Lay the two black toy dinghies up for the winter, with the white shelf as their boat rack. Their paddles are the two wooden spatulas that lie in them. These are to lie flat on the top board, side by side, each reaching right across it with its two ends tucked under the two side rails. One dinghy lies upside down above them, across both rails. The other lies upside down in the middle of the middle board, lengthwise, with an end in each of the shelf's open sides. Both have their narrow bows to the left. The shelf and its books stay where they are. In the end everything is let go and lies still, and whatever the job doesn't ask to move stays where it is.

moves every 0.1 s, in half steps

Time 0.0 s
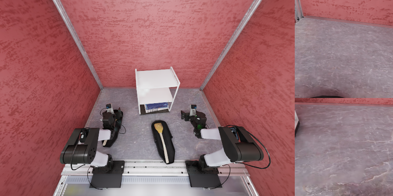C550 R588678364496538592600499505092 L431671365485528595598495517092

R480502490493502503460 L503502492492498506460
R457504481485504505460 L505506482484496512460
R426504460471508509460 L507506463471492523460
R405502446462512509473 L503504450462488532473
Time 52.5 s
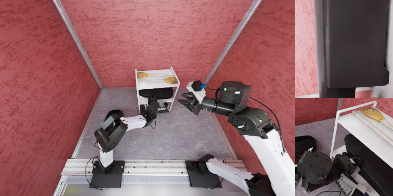C550 R541591328428536560557480580033 L512647378505513599495599488053

L492512437
L489504426
L464514415488496494500
L439524410481496487500
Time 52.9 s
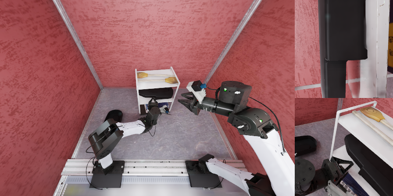C550 R541591328428536560557480580033 L511647366507515599497599485053

L401552423461488470481
L378576436446484457481
L368598450434476445488
L364618452423470441500
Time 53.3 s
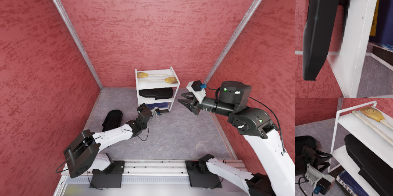C550 R541591328428536560557480580033 L493650357504532595523592468034

L373622448417464438500
L380622440414460437500
L389612436414452437500
L395600433415446439500
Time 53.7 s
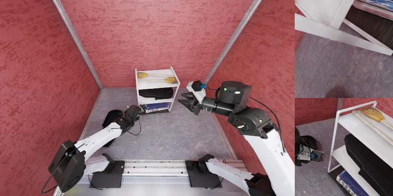C550 R541591328428536560557480580033 L473662353499562578560563450034

L403582436418440440500
L409566439421436442500
L415558443424436448500
L420560445424438452500
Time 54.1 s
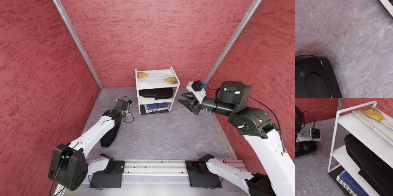C550 R541591328428536560557480580033 L455667350497584554589527464034

L434562445427446459500
L443558445432452464500
L461548447443462470500
L471540454453470476500
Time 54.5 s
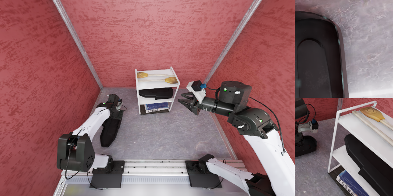C550 R541591328428536560557480580033 L444672347500595531599505486034

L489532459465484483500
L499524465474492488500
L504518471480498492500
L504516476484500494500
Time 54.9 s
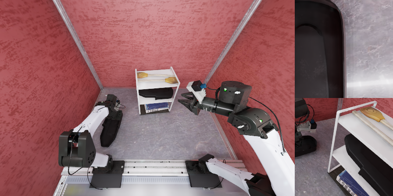C550 R541591328428536560557480580033 L443673345503597524600499491034

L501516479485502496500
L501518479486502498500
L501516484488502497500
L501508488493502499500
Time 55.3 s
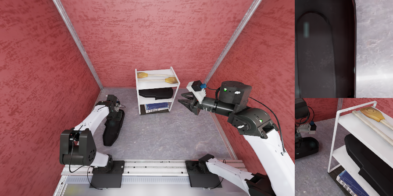C550 R541591328428536560557480580033 L443675343504598519600497491034

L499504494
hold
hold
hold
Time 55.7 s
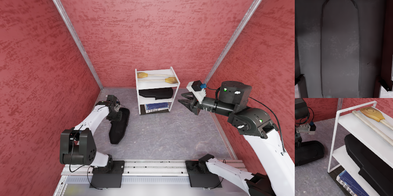C550 R541591328428536560557480580033 L443675342505598518600497491034

hold
hold
R479510499494488496531 L517506507
R461522497488476493531 L533514513502500504500
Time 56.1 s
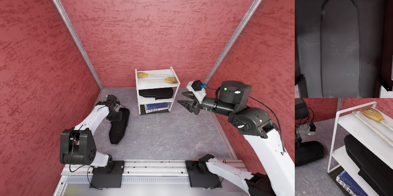C550 R541590329428536559556480580055 L444676342505598517600497491034

R429546494476456487516 L558522523501500506500
R405568481465440482500 L573528532503498507500
R400580472458434482500 L574532540507494510500
R408582464457434485500 L571534546510490511500
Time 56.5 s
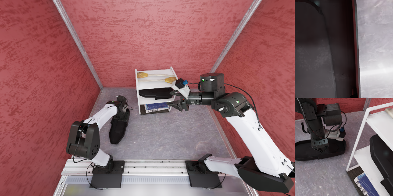C550 R527598332420549535534489593063 L456681344504599514599499486034

R432570455462444490500 L543546544511488508500
R447544450469452495500 L519558540510488506500
R468526456478466500500 L499558534509488505500
R482516462483478502500 L493558523507492505500
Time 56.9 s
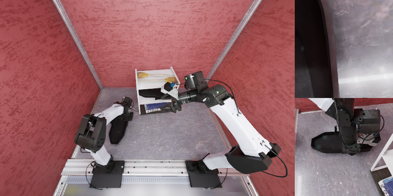C550 R519605329417555513515499599063 L462690349502599516599500487034

R493512468487486502500 L493538517506492504500
R494510474489488501500 L493520512506494504500
R495510476489490501500 L491508509506494504465
R495510476489490501500 L491508504504494505465
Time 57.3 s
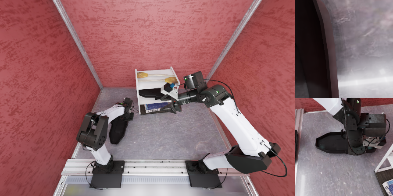C550 R519605328417554510512501599063 L462692350502598517599500487009

R496510482491492500500 L492508502502494504486
R498508487493496499500 L491508500502494504500
R499508494 L493508499502496504500
R499506498 L493508499
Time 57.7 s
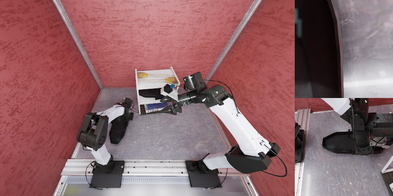C550 R518605325416554506510504599063 L461693351501598519599501489004

R498506501 L495506498
R499506503 L496504497
R500506504 L498504496
R500504504 L500502496
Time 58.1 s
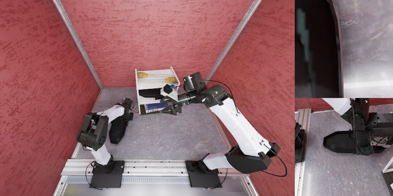C550 R518606325416555506509504599063 L461693351500598519599502490004

R500504504 L500494496
L501486497
L501466497
L501448497
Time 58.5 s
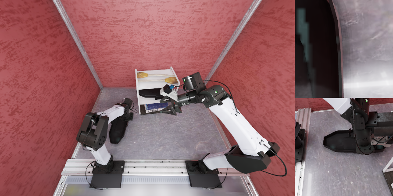C550 R518606325417555505509505599063 L460693350499598518599503490004

L502416499
L503386507
L498360483513512505496
L493350452519524513496
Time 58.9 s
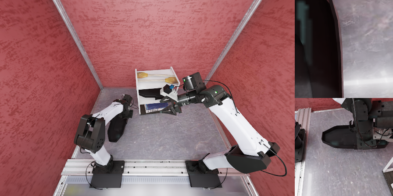C550 R518606325417555505509505599063 L460681350499598520599503489004

L487370413530548530496
L487396391536570543496
L491436393541584553496
L494452419546590558496
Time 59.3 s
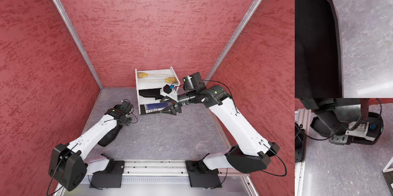C550 R518606325417555505509504599063 L460668332493592537589523460004

L504458454553592559496
L518456478559592558496
L534450497563590558496
L546444507566590559496
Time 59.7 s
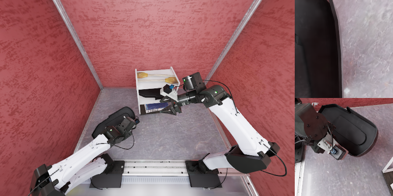C550 R518606325416555506509504599063 L463668322495580560550554432004

L560434514567586561496
L570428517570584562496
L586418517570580566496
L595414514572576567496
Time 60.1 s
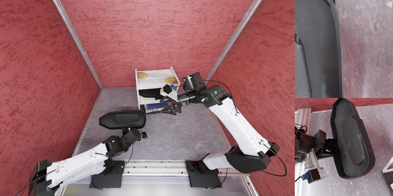C550 R518606325416555506509504599063 L474666320506562578494578438004

L606408513572566572496
L610410512570558573496
L605412510566544568496
L599412508562534559496
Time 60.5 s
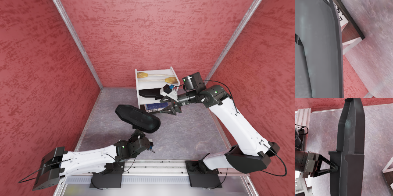C550 R518606325417555506509504599063 L490663319515544588442577471004

L584412509554522543496
L575414508546514531496
L554414510534506510496
L536422510525500497496
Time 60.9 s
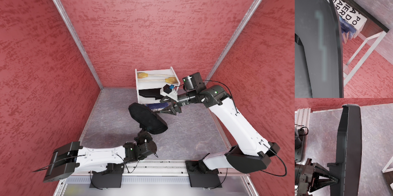C550 R518606325417555506510504599063 L498660319516533593423563491004

L521430508518498487496
L518438505515496484496
L517444503512498483496
L517446503509498482496
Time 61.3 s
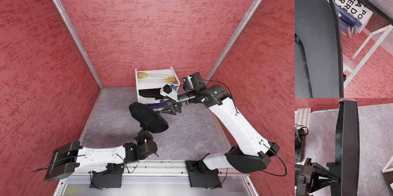C550 R518606325417555506510504599063 L499657320516530594423563493004

L517452503507498483496
L512464501505498487496
L504480500503498492496
L499494498
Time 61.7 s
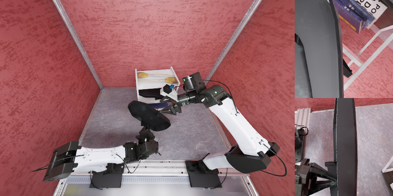C550 R518606325417555506510504599063 L501651320517526595427568494004

hold
hold
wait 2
R485510501503502501500
R472520502505504502500
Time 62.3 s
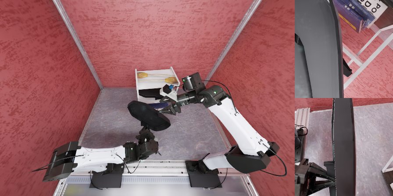C550 R517608326417556506510505599063 L501651320516525595427568494004

R451530504505504502500
R438520505509504505500
R441504506512504507500
R448502512512504506500
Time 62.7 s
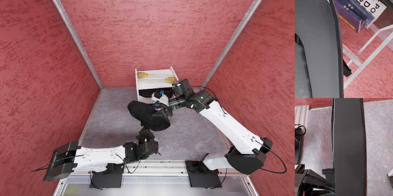C550 R508615325418556506510505599063 L501652320516526595427568494004

R467498514509504505500
R482496513506504504500
R491496509504504503500
R495494504
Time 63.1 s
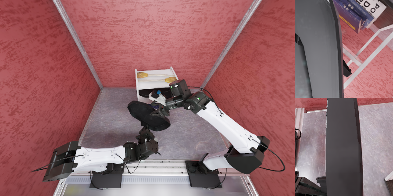C550 R506616327417555508512503599063 L501652320516526595427568494004

R496494502504500503460
R496494500504500503460
R496496497503500501460
R497496499503500501475
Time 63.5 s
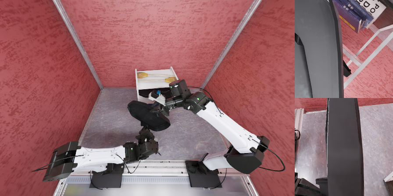C550 R505616327417555509512502599025 L501652320516526595427568494004

R500496500501500502476
R500494500501500502476
R499496498
R499496498 L501500502500502500530
R500496500 L501500502500502500530
R499494498 L500502500500502500522
